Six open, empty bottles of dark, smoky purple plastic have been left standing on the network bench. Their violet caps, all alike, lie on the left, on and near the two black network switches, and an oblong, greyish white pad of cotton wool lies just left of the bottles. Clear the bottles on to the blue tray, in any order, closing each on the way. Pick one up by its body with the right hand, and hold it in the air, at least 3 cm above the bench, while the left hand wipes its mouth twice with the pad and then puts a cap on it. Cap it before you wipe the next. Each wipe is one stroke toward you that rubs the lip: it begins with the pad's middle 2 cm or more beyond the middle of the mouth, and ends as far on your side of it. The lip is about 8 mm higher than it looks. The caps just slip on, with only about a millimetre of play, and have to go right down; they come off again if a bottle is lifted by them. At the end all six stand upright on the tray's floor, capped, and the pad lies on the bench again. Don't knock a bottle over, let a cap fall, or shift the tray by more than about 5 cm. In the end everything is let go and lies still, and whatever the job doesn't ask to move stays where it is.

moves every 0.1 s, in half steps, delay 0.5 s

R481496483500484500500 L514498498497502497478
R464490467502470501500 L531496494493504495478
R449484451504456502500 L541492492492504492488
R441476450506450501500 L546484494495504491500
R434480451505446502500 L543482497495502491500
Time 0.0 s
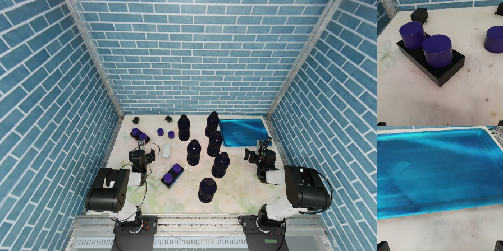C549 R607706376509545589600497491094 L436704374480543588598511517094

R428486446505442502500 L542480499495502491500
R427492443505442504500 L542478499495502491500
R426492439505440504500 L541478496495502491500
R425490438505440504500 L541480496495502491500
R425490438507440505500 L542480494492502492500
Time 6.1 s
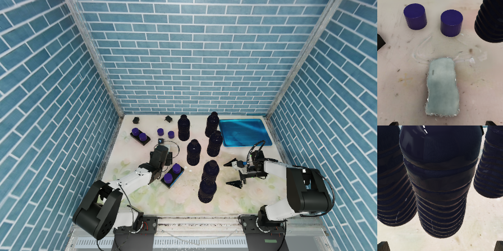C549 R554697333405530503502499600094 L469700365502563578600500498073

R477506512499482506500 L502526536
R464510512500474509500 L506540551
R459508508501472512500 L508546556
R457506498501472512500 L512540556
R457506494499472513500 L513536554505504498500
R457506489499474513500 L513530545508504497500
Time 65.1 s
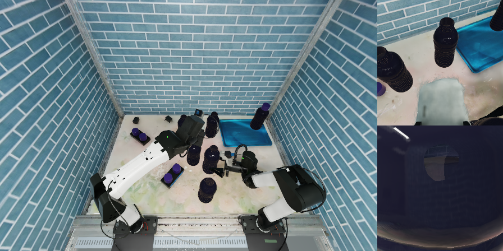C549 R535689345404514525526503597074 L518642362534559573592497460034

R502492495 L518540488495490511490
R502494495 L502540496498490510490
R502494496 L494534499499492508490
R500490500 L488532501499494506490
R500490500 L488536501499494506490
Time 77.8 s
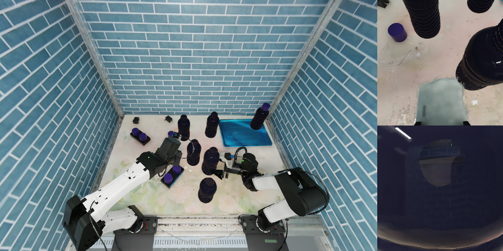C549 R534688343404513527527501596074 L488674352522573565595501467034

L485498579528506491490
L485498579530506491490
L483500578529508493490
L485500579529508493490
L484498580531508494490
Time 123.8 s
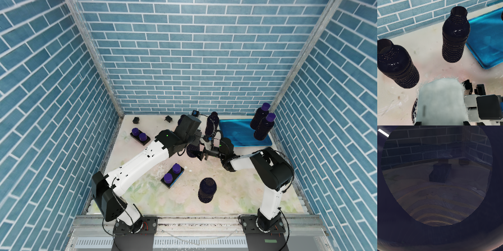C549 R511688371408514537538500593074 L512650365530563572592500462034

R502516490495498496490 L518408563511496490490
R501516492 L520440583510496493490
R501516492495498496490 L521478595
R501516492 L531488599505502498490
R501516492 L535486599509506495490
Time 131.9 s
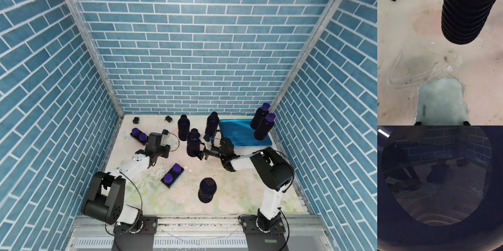C549 R512687371409513539539501592074 L473698374525571566594498466034

L505508537527504494490
L508490536527504494490
L505492524519502496490
L502492516514502498535
L500490511510502498535
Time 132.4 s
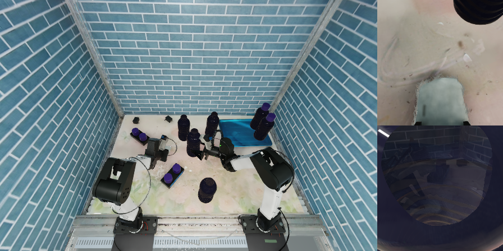C549 R512687371409513539539501592074 L470714377526571565594497465034

L499488506507500499529
L501478512510500498500
L500478511510500498500
L501478512509500500500
L501480512507500499500
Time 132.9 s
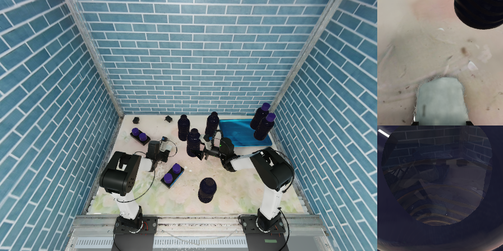C549 R512687371409513539539501592074 L471718380529565570593499463052

L499458508507500499500
L497434503507500499500
L498410490507502499500
L500398480
L511418457499506502500
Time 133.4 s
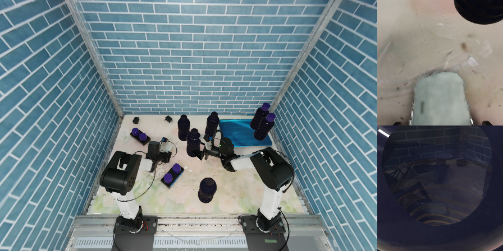C549 R512687371409513539539501592074 L471719380529565570593498463067

L520442435492508503500
L525462424488510503500
L529482410485510504500
L525496404482510505500
L524502406482508507500
L522504405483508508500
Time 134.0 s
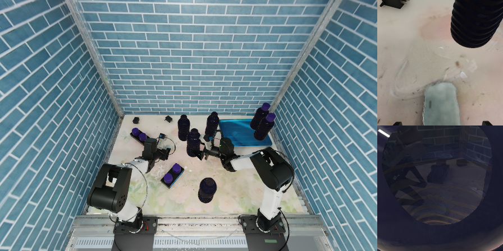C549 R512687371409513539539501592074 L470703377530561574593500463067

L522506407486508507500
L516510411486506507500
L507512435486502507500
L502510446489500506500
L501512452489500506500
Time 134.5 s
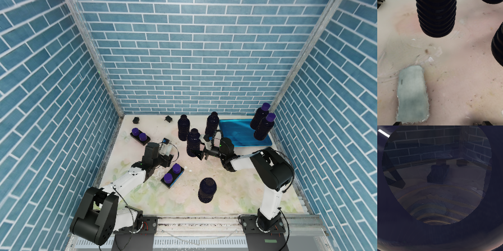C549 R512687371409513539539501592074 L477696361536564568589500454067

L502510451491502505500
L501508459491502505500
L498508464491500505500
L499508469491498505500
L498506471494498504500
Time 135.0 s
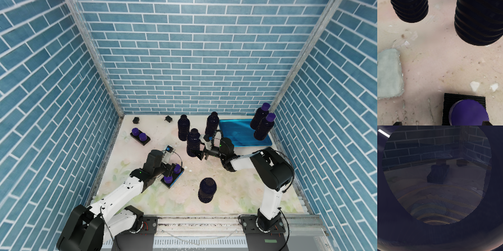C549 R512687371409513539539501592074 L482696348539567563585500448067

L497506472494498504500
L496506474494498504500
L497506477494500504500
L495506482
L495506487
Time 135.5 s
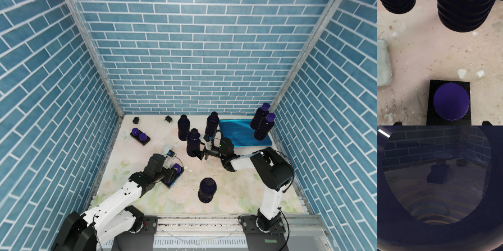C549 R512687371409513539539501592074 L484696342540570560583500445067

L494506489
L495506491
L495504491
L495504491
L494502493
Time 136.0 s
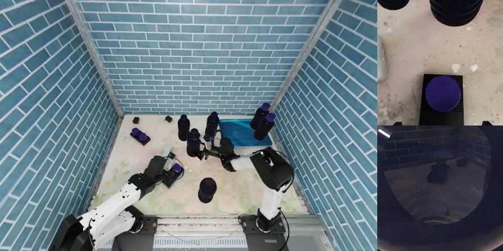C549 R512687371409513539539501592074 L484696339540571558583499444067

L495502496
L497502497
hold
hold
hold
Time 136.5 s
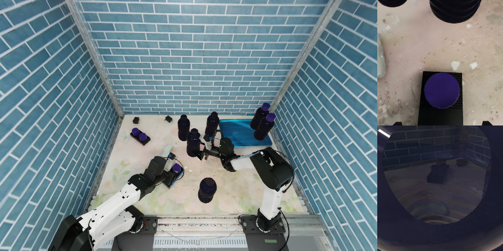C549 R512687371409513539539501592074 L484697338540571558583499444067

hold
L512516516
L522528529
L523526532
L526522536506500496500
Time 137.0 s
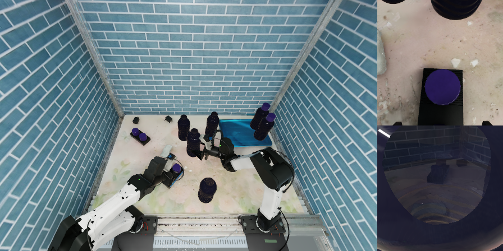C549 R512687371409513539539501592074 L483697338539572557583499445067

L526510536511500494500
L527506538512500492500
L523510532510500493500
L518506528510498493500
L517504525509498495500
L514502522507500494500
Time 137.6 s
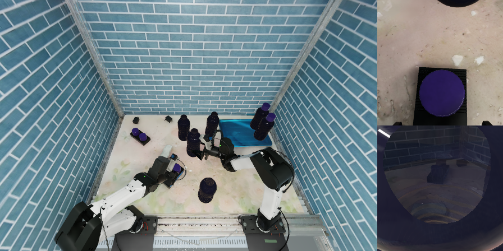C549 R512687371409513539539501592074 L485704340537575554583499444067

L513504521507500494500
L512506518506500496500
L510508517506500496500
L506502516506498496500
L505498513506498496500
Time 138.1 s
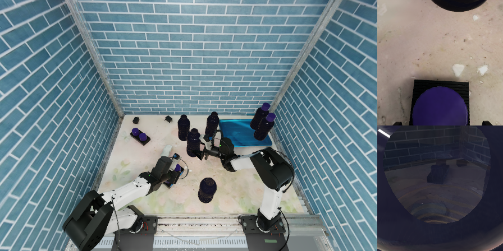C549 R512687371409513539539501592074 L488708343538574556583499444067

L505492513506498496500
L505494513
L506494511
L504496511
L503496508
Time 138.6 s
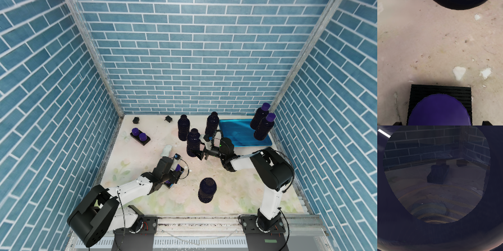C549 R512687371409513539539501592074 L489710344538574556583499444067

L502496505
L500498504
hold
hold
hold
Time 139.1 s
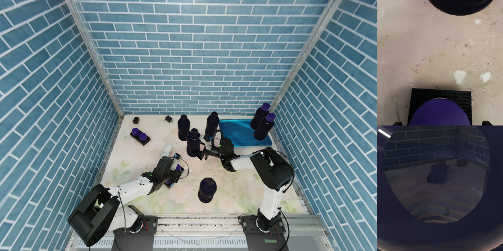C549 R512687371409513539539501592074 L489710345539572557583499445067

hold
L500500500500502500460
L500500500500502500460
L501500498500500500460
L501500498500500500460
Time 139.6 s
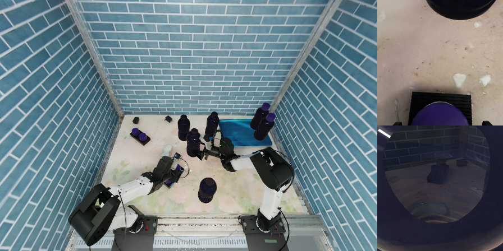C549 R512687371409513539539501592074 L490709346539571558583499445067

L500500500500500500460
L500500500500500500460
L500476500
L501454498
L500418504
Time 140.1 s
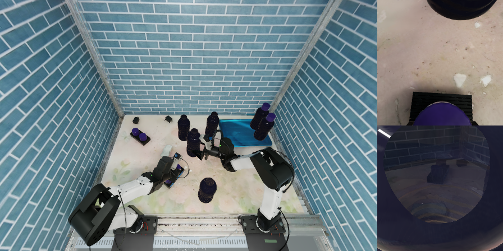C549 R512687371409513539539501592074 L490709346539571558583499445046

L503386512
L499368522506500496490
L490370522505500498490
L485376524503500497490
L486374527503502497490
L485370528507502494490
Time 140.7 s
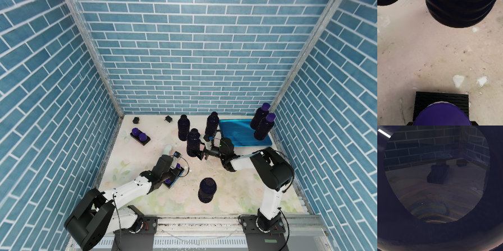C549 R512687371409513539539501592074 L490703346539571559583499445046

L487370529510504493490
L489374530510504493490
L492376534510506493490
L498376534510506493490
L503374532510506493490
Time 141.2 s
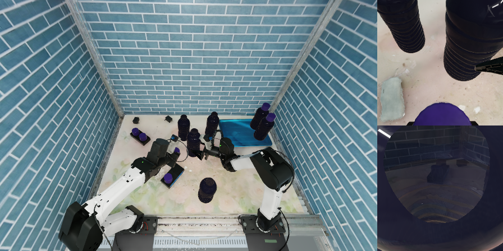C549 R512687371409513539539501592074 L489675355541563566585499448046

L520400520509508495490
L531426509506508496490
L547472492501506498490
L555496485
L551502483
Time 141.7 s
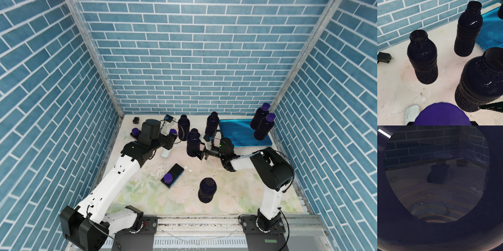C549 R512687371409513539539501592074 L486648365543553573586499449046

L526498492
L519496497
L518498499
L525500498
L522500499
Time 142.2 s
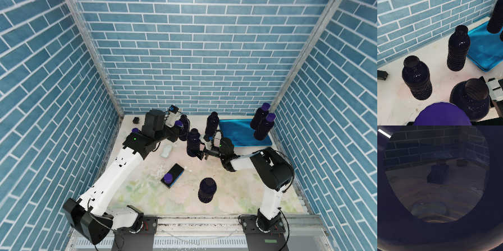C549 R512687371409513539539501592074 L494639367547550572584500445046

L519500502
L519500502
L520498500
L520498500
L513496501
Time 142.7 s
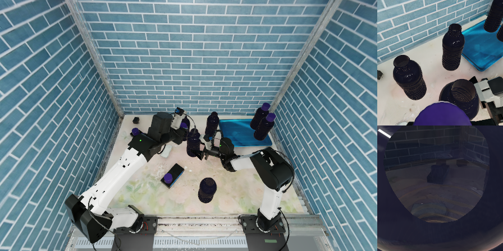C549 R512687371409513539539501592074 L499640365547551572584500446046

L507496503
L505494504
L505494502
L505494502
L505494502
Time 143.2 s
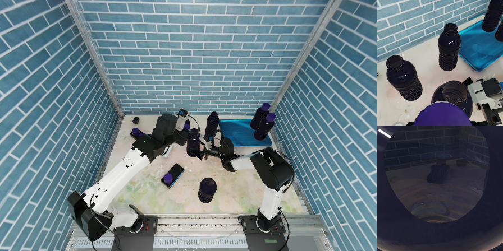C549 R512687371409513539539501592074 L502642364547551572584499446046

L504494502
L502496501
hold
hold
hold
hold
